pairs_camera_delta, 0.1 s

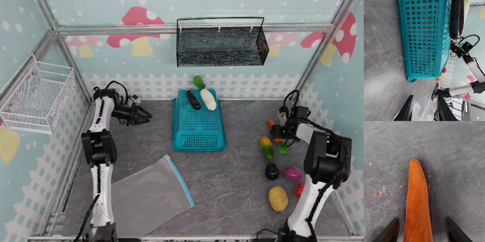R 472 55 1060, 0 9 100, 100 -2 0, 61. L -155 -11 989, 90 23 36, 42 -57 -70, 31. Camera 887, 0 -63 -78

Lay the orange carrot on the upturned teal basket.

R: position x=-4 y=+5 z=+4 rotation rx=+0.4 ry=-0.8 rz=-0.1 grip=-11 | L: position x=+0 y=+1 z=-4 rotation rx=-0.8 ry=+0.1 rz=-0.1 grip=+1
